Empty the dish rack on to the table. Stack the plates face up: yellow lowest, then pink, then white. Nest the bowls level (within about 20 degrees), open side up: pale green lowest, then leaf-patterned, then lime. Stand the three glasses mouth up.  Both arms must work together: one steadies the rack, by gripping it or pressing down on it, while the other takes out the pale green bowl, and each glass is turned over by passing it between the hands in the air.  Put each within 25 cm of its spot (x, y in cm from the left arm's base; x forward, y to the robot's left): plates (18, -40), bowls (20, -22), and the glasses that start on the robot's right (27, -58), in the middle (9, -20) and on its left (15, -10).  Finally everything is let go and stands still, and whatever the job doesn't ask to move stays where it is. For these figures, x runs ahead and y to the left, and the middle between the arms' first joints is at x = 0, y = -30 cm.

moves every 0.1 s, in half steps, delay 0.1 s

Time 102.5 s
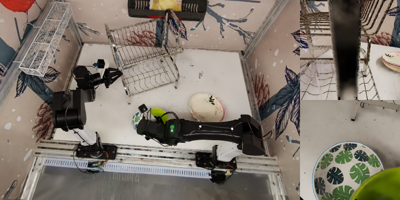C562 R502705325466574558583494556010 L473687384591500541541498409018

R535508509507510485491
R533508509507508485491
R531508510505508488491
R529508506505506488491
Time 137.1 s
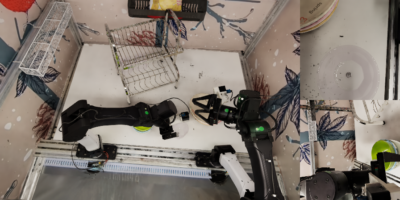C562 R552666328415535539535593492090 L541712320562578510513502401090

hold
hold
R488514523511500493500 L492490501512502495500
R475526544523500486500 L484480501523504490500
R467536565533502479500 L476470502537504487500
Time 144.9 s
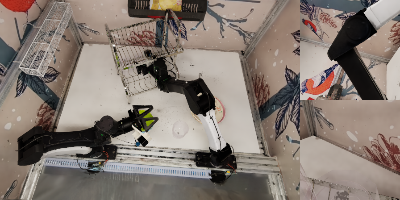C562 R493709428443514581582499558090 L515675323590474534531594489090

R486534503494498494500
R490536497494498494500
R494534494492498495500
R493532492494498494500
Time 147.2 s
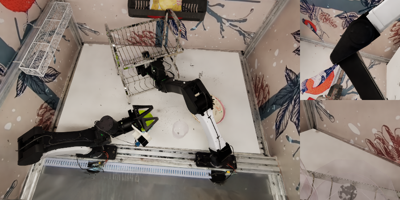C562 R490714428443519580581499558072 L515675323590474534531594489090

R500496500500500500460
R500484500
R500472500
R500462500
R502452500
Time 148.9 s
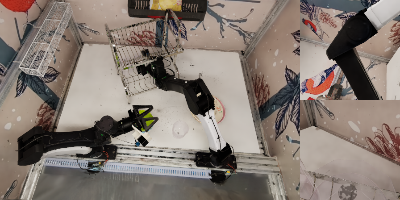C562 R491711428444522579581499558072 L515675323590474534531594489090

R498482502506500506490
R498492502
hold
hold
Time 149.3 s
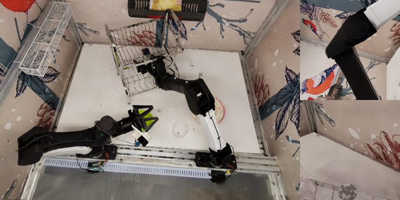C562 R490708428443519580581499558072 L515675323590474534531594489090

R500506500
R500508500
R500508500
R500508500
R500508500
R500508500
R500508500
R507506489
R515506481
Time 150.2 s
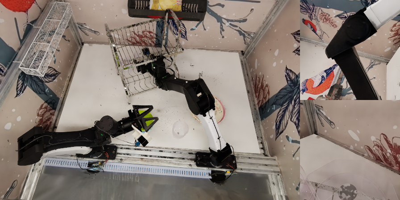C562 R490707428443518580581499558072 L515675323590474534531594489090

R527504464
R533490455
R540470449506500504490
R542456449509500507490
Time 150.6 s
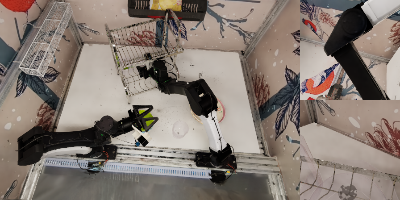C562 R496714421444524579581499558072 L515675323590474534531594489090

R544454446511500507490
R544460444509500507490
R544462442508498505490
R544464440506498504490
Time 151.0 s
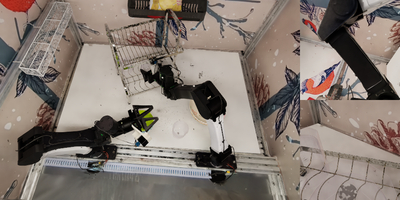C562 R502710412443522580581499558072 L515675323590474534531594489090

R546452442506498504490
R546442442506498504490
R531452463506498504490
R529456462
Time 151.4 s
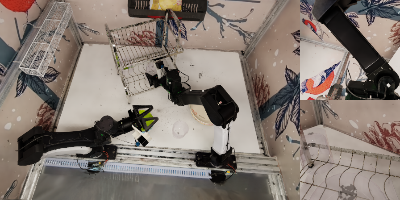C562 R510701401443519580581499558072 L515675323590474534531594489090

R533466455
R532486453
R536482449
R540484447
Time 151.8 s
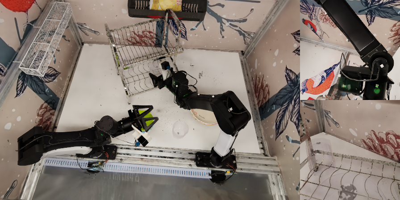C562 R515693395443514581581499558072 L515675323590474534531594489090

R540500449494498494490
R542504445491498493490
R544508440491498493490
R540520445489498493490
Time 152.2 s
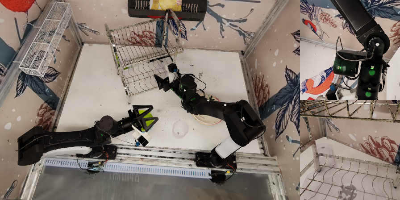C562 R521687387443512581581499558072 L515675323590474534531594489090

R538518441484498497490
R537516439478498500490
R535516433466496505490
R531516431461494509490
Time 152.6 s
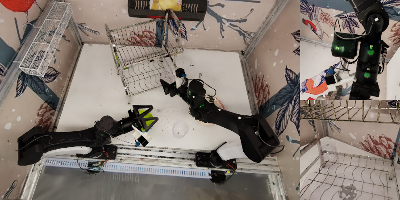C562 R529682375442513581581503558072 L515675323590474534531594489090

R521522436451494514490
R517538436443494514490
R511550439435494515490
R505548441433492517490
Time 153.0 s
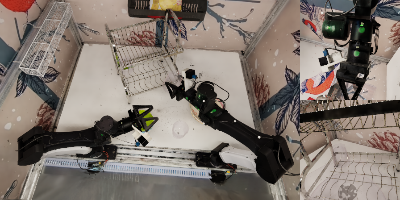C562 R533676366439517577579522558072 L515675323590474534531594489090

R502540444431492519490
R498528444433492521490
R494512446436492525490
R492504446438492525490
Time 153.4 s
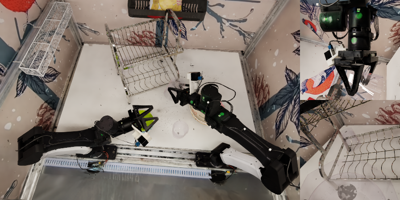C562 R535677357434528570573546550072 L515675323590474534531594489090

R492504446438492525490
R490506447438492525490
R490506447438492525490
R490506447438492525490
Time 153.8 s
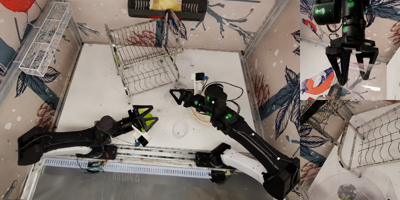C562 R535674350428533561563568538072 L515675323590474534531594489090

R490502447438492525490
R490500447440492525490
R488498447442492525490
R488498449444492522490
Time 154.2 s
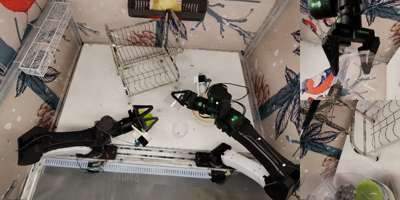C562 R535671343421534552550584521072 L515675323590474534531594489090

R489504463455492516490
R489504465459492513490
R489504467461492511490
R490502469463492511490
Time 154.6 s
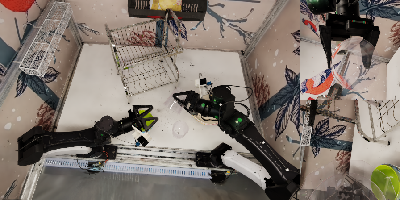C562 R534670338418534545541591506072 L515675323590474534531594489090

R490502475470492506490
R490504477474492506490
R490506477474492504490
R490504477474492504490
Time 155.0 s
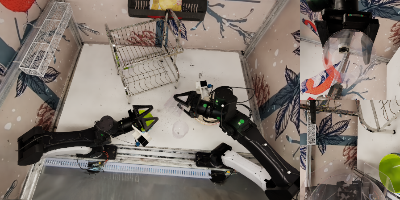C562 R534668335415533542535594498072 L515675323590474534531594489090

R490504475474492506490
R488504477476492504490
R489506483480492502490
R489512489484492497490
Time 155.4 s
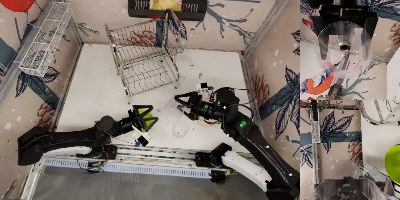C562 R534667333413531539530595491072 L515675323590474534531594489090

R491514493488492495490
R492514495490492495490
R492512495492494495490
R494510496494494494490
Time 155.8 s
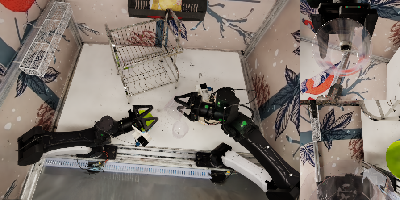C562 R534667332412532536530595490072 L515675323590474534531594489090

R496510498496496496490
R498508498
R500504498
hold
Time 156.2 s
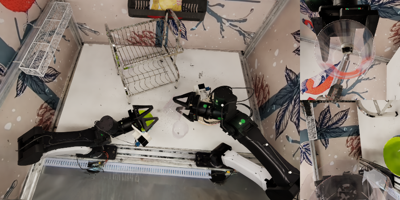C562 R533669332412535534532594486072 L515675323590474534531594489090

hold
hold
L521492508
L541484517
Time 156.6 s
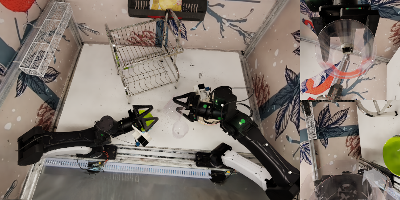C562 R533669332412535534532594487072 L515675323590474534531595489090

L558474520
L557466516
L537464509503500492500
L528458502503500488500
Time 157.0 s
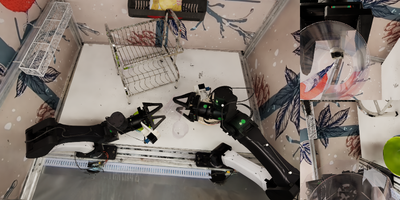C562 R533669331412535534532594488072 L526675326592480534526596487090

L526464500503498490500
L526474500502498494500
L522480498
L518480499
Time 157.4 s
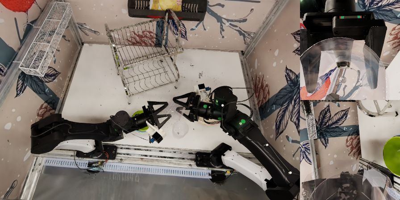C562 R533669331412535534532594488072 L530672325591477533528595488090

L518484499
L516484499
L514486501
L514484499
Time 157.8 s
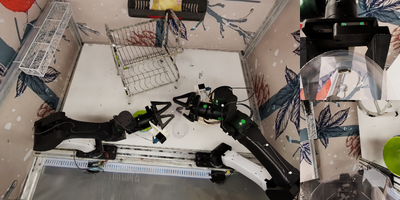C562 R533669331412535534532594488072 L533670325591477534528595488090

L514486499
L510488499
L504490500
L502492502
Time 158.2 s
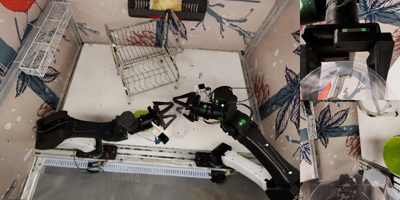C562 R533669331412535534532594488072 L535670324591477534528595488090

L500492502
L500492502
L500492502
L500492502
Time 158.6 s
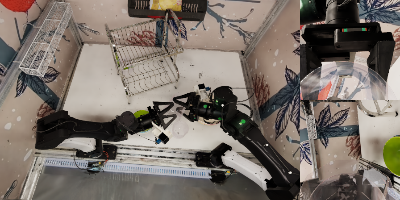C562 R533669331412535534532594488072 L535669324591477534529595488090

L500494500
hold
hold
L500500500500502500460
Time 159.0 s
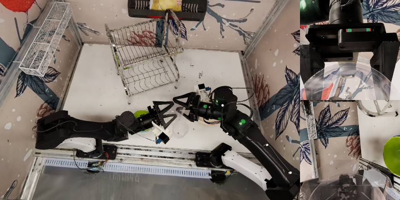C562 R533669331412535534532594488072 L535668324590475535530595489090

L500500500500502500460
L500500500500502500460
L502500498500502500460
L502500498500502500460
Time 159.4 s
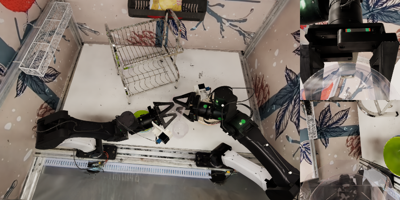C562 R533669331412534534532594488072 L535668324591475535530595489079

hold
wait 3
R500502502498500500519
R500502502498500500519
R498502500498500500517
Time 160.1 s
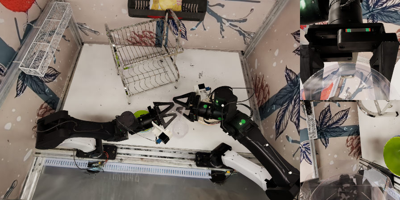C562 R533667332412533534531594489090 L535670324591477535529595489079

R500510498 L498492498
R500510498 L498492500
R502510500 L496492500
R513510493 L498486498
R525510488 L498482498
R543506481 L498480498
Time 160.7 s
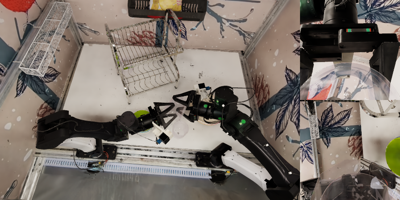C562 R534667332412532535530595489090 L535670324591477534528595488079

R554506474496498496500 L496478500
R559504465496496494500 L494478500
R559500457493492492500 L494476500
R552494474499490490500 L481480508494496494490
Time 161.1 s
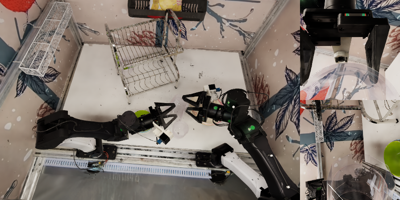C562 R544665330413530540529595490090 L536671324592481534525596487079

R545490488505488488500 L467480515487492493490
R529498518511486483500 L448486524479488492490
R515504541517486481500 L436500531471486494490
R504510532511486485500 L448514530476486498490
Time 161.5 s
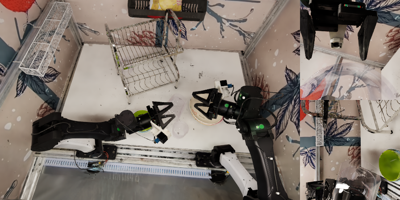C562 R551661336416532543535594498090 L531669325591481536527594480079

R497512540517490485500 L450532532472486504490
R494504553525494484500 L450542532469486508490
R493500559527496484500 L448542532469486508490
R488506573531498482500 L444538530468486506490
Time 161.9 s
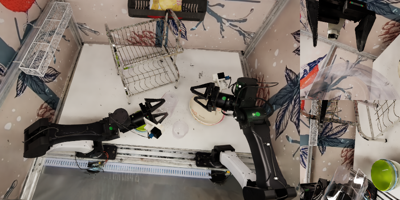C562 R551663344416534543541591508090 L524672329589489544526591469079

R482510578534500479500 L444540530466486507490
R482510574536500479500 L446544528468488506490
R478518576536502477500 L444546526467488509490
R474526578538504477500 L444550524465490509490
